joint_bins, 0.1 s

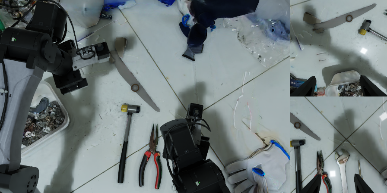R joints 29 71 60 -55 16 31, 268 -127 157, 46 -4 -88, -9 -100 0, 57. L joints -4 113 120 -86 11 59, 400 173 203, 14 -18 -97, -90 -44 -5, 76. Camera 188 -31 887, 24 3 -97, 12 -99 0

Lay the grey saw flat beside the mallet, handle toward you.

108 127 141 118 120 111 157 121 141 139 131 122 151 195
